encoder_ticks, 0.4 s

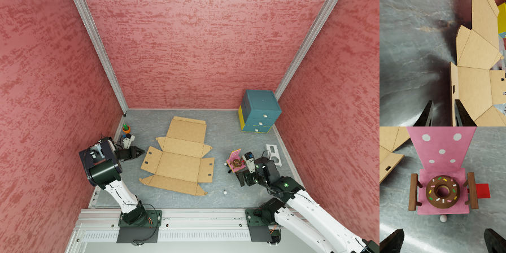R joints 29 35 26 -40 4 5, 195 -218 109, 60 23 -77, 37 -93 1, 93. L joints 33 106 59 -41 54 30, 332 355 61, 43 -67 -60, -16 -71 69, 29. Camera -130 85 869, 64 -2 -77, -1 -100 2
2372,2451,2339,1592,2095,2103,93,2420,3258,2718,1579,2658,2391,29

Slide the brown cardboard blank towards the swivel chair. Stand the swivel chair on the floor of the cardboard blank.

2381,2428,2298,1657,2103,2111,93,2438,3354,2817,1349,2687,2539,29
